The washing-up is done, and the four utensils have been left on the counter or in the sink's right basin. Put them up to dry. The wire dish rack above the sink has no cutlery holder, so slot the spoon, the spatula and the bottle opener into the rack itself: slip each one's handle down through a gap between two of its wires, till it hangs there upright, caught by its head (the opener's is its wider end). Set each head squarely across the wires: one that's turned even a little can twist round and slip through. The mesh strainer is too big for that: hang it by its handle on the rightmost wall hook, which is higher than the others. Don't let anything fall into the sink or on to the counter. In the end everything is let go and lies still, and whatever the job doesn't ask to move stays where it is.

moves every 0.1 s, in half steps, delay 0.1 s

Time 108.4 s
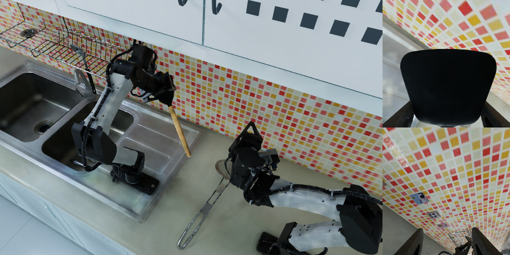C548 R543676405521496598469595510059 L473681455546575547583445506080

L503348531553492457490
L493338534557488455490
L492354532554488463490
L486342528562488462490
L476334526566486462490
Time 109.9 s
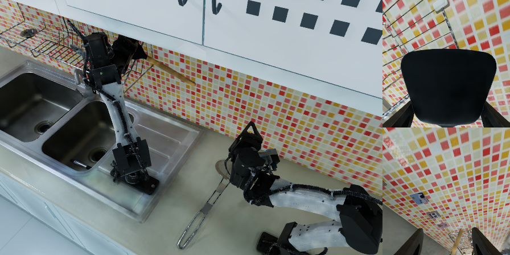C548 R543676405521496598469595510059 L444642468533517593546411500080

L447398479550482500490
L448406477546480501490
L450408470545480502490
L449408463543478503490
L453412462540478506490
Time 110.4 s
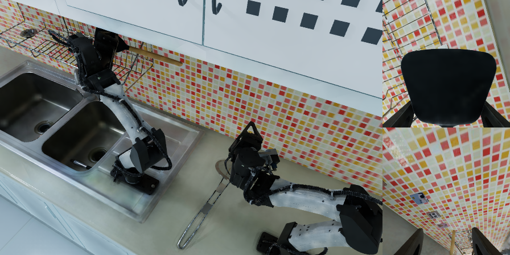C548 R543676405521496598469595510059 L428636467515502599537407496080

L456416458538478507490
L456418454537478510490
L459424452535476511490
L462424449534476513490
L465426445535476515490
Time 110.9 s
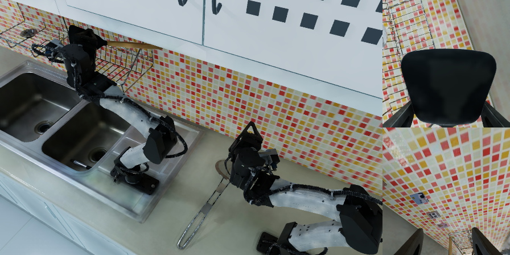C548 R543676405521496598469595510059 L411632461493491599529404493080

L464426444534476518490
L467428440533474525490
L470426437532474534490
L475430443529476535490
L484432448525478548490
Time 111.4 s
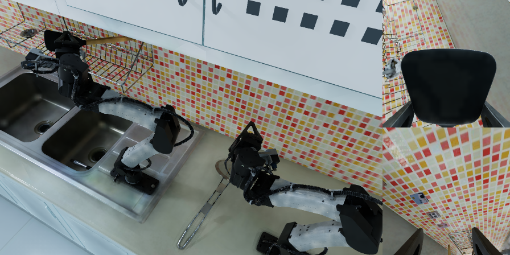C548 R543676405521496598469595510059 L397628451473479594530405487080

L494436457521482554490
L504442463517484554490
L512442468514484562490
L518444472512484567490
L529444476510486563490
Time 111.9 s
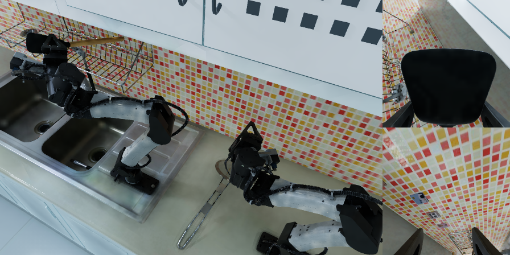C548 R543676405521496598469595510059 L387626445467468589545412486080

L530448478509484566490
L531450480507482571490
L529454481509480575490
L527458482509480575490
L530460483510480572490
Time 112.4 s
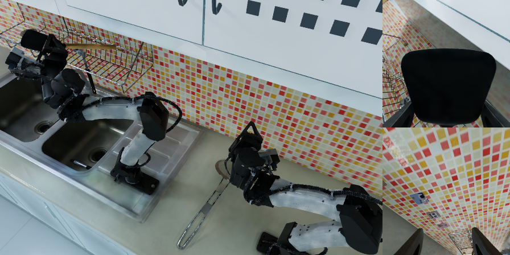C548 R543676405521496598469595510059 L386625444472461588567426489080

L533458481512480571490
L536458482512480567490
L536460482514482562490
L532466484514484551490
L529470485512488543490
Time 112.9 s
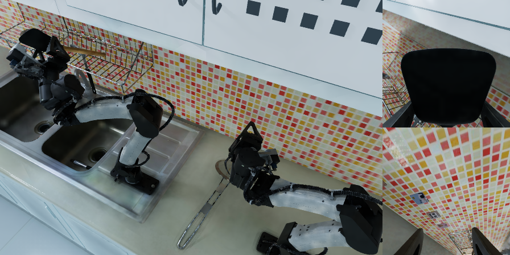C548 R543676405521496598469595510059 L386625444478455587584447494080

L526474489511490530490
L524476490510494522490
L526476489509494520490
L526474489510496518490
L526474489510496518490
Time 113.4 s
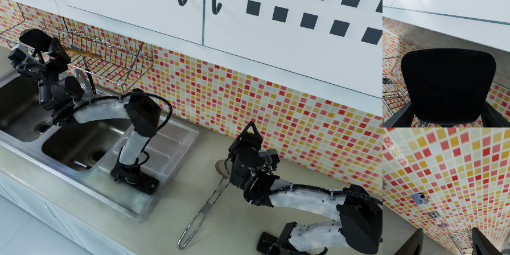C548 R543676405521496598469595510059 L385625444479454586588452496080

L526474489510496518490
L526474489510496518490
L526474489510496518490
L524476490509496516490
L520480491508496514490
L515484494507496510490
L512486493505496507490
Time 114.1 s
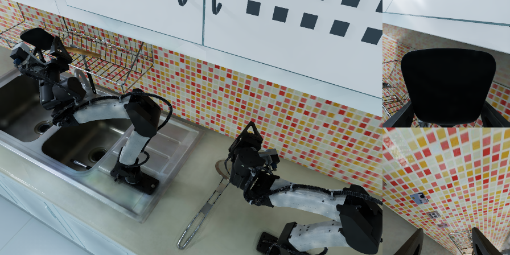C548 R543676405521496598469595510059 L387624443481452586590457496080

L511488495505498507490
L511488495505498507490
L511488495504498505490
L511490495504498505490
L509490496504498505490
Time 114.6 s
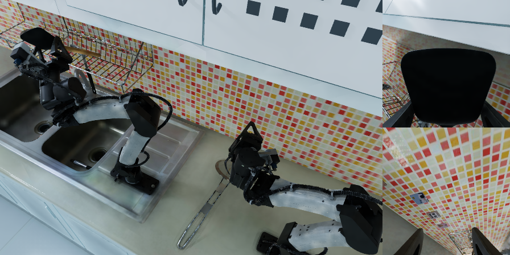C548 R543676405521496598469595510059 L387624443481451585591458496080

L509490496504498505490
L511490495504498505490
L511490495504498505490
L509490496504498505490
L511490495504498505490
L510502493503496501490
L509512492501496497490
L511514491
L513510490500494500490
L515508489
L518508490501494502490
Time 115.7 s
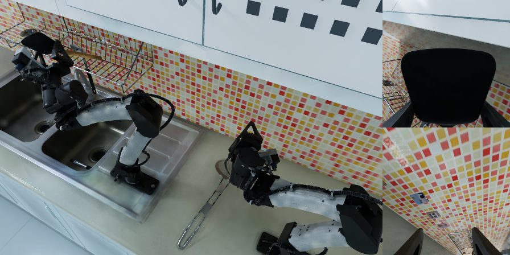C548 R543676405521496598469595510059 L387627442478452585589455498080

L516504493
L515506494501496502490
L508506494500496500490
L506508493
L507502495
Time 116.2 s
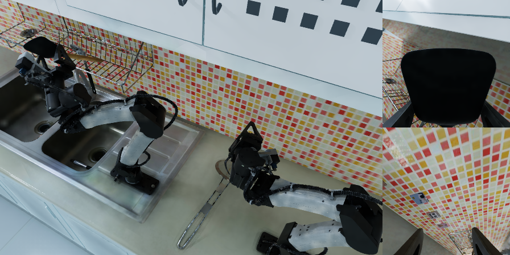C548 R543676405521496598469595510059 L388630441475453584588453500080

L507498497
L511496500
L511496500
L511496500
L511496500
L511494500
L511494500
L511496500
L508496499
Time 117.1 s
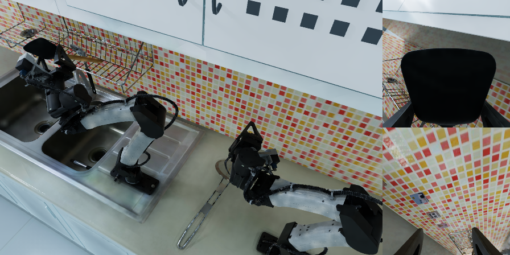C548 R543676405521496598469595510059 L388630441475453584588453500080

L506496499
L506496499
L506496499
L506496499
L506496499
L506496499
L504498498
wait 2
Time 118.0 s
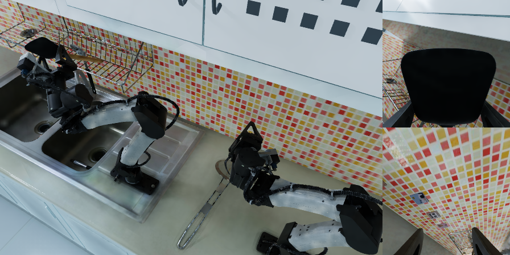C548 R543676405521496598469595510059 L389630441475452584589454500080

hold
L496508500501500497490
L493516499499500494490
L489520500499500494490
L491518500499500494490
L490516502499502494490
L487516506499504494490
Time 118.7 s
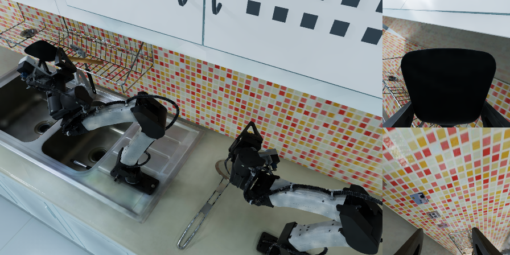C548 R543676405521496598469595510059 L388632440473453584587451501080

L484514509500504491490
L481516512500506491490
L476520515500508489490
L473522518499508487490
L471526524500512485490
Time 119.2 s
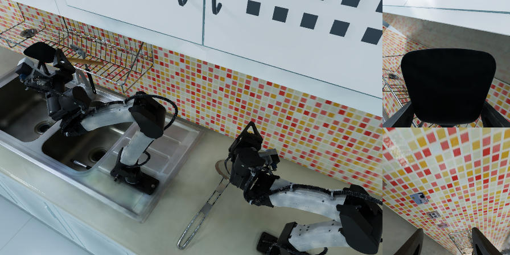C548 R543676405521496598469595510059 L386634441473454585586448499080

L469528529500514485490
L467534534499514483490
L470532535499516483490
L477530536498514486490
L477532538498516486490
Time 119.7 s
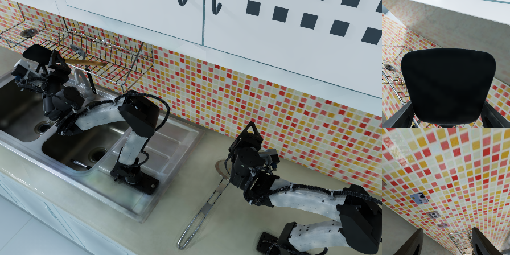C548 R543676405521496598469595510059 L381639446475457587580441493080

L492528547494514492490
L506530559489516496490
L530524574477516508490
L550524589465518515490
L566530602453524527490
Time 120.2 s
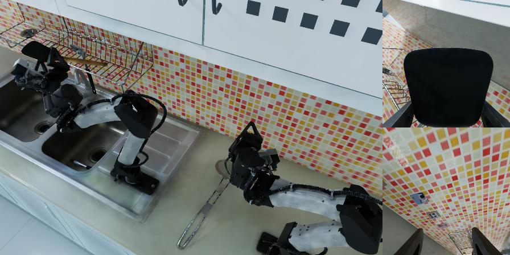C548 R543676405521496598469595510059 L380637450474452584581442492080

L572546608446532530490
L560544592451532528490
L565534579456532535490
L563532569460534537490
L561526560464536542490
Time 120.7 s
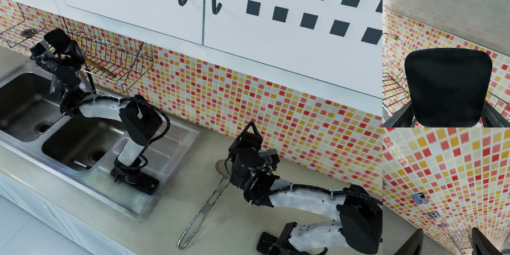C548 R543676405521496598469595510059 L390641466492471595589456494080

L559524555468538542490
L556528552469538540490
L551532546472538536490
L545532539474536535490
L542534532477534532490
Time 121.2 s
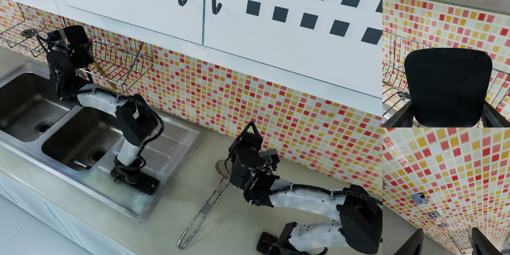C548 R543676405521496598469595510059 L398645476514490598596475483080

L539536529477532528490
L535538524478530525490
L531538521479528522490
L530542518481526521490
L529546516481526521490
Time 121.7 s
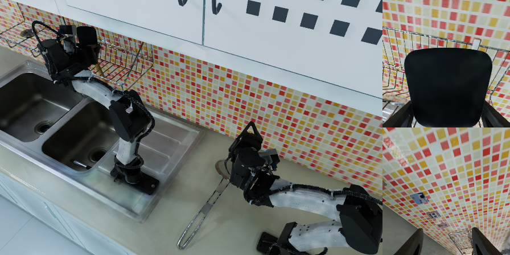C548 R543676405521496598469595510059 L403650480529507595595487472080

L526548515483522521490
L523544512484518518490
L519540509488514516490
L516522506492512512490
L513514505498510510490
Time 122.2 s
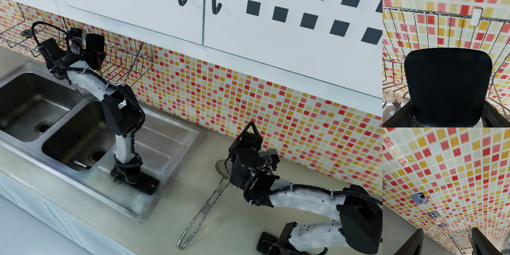C548 R543676405521496598469595510059 L406659482534523591594493466080

L513506505501510506490
L514506507503510503490
L512504508503508501490
L510508507502508499490
L510514507502508499490
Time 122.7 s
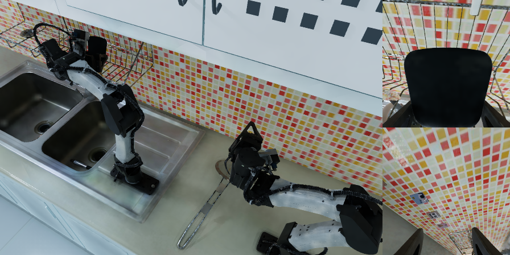C548 R543676405521496598469595510059 L407662482535526590594496465080

L508514508502508499490
L507514506502506499490
L505510507502506499490
L505510507502506499490
L505510507502506499490
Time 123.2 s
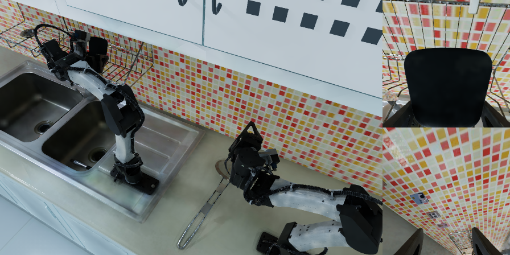C548 R543676405521496598469595510059 L407662482535526590593496465080

L505510507502506499490
L505510507502506499490
L505510507501506497490
L505510507501506497490
L505510507501506497490
L503510507501506497490
L503510507501506497490
L505510507501506497490
L503510507501506497490
L502506504499502498490
L500500500500500500490
L500500500500500500515
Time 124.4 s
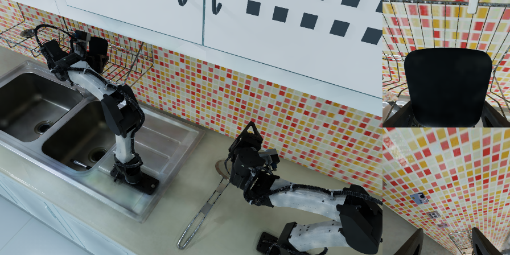C548 R543676405521496598469595510059 L407662482535525590593497464080

L501500502500500500515
L503500501500502500513
L507496501
L511494500503506497500
L512492501503506497500
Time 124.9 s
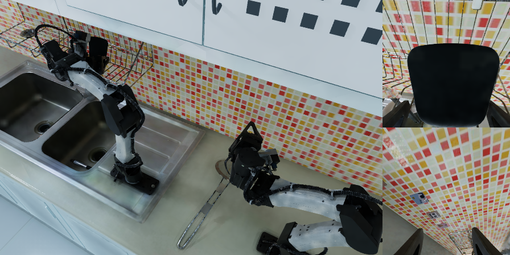C548 R543676405521496598469595510059 L406663482533527590594498466093

L512492501503506497500
L511492500505506496500
L511492500504506494500
L513490501504508494500
L513488501505508496500
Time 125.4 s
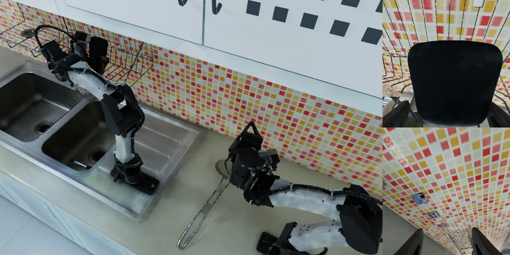C548 R543676405521496598469595510059 L406664482532528590594498467093

L513488501505508496500
L513486501505508496500
L513486501505508496500
L513488501505508496500
L513488501505508496500
L513486501505508496500
L513486501505508496500
L513486501505508496500
L517486499507508495500
L521486497506510493500
L519486488508508492500
L515484478509508490500
L512482468512506488500
L509478461515504489500
L505476447515496494500
L500470441514490498500
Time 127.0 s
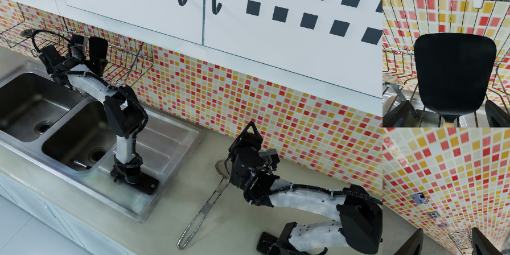C548 R543676405521496598469595510059 L405664478531525592595496469093

L491472434509478496500
L486478434501472493500
L484494439493468484500
L481508443487466475500
L479530446480462469500
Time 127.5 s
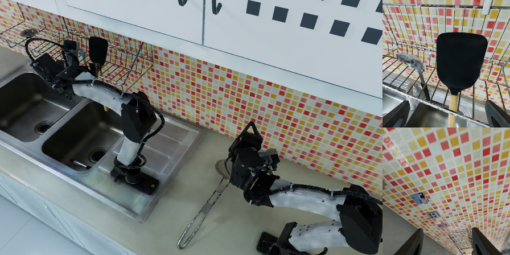C548 R543676405521496598469595510059 L400661466511524597599499489093

L477542447477460467500
L475560454474462466460
L473576459473464464460
L482564473479474468472
L481566478478478470491
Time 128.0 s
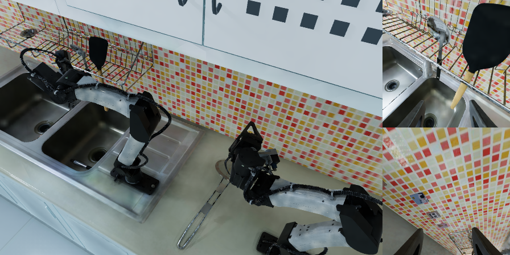C548 R543676405521496598469595510059 L394669457492538592598486515052

L480570478477480473500
L479574481478480475500
L474586481476480471500
L473590483476480471500
L473588483476480471500
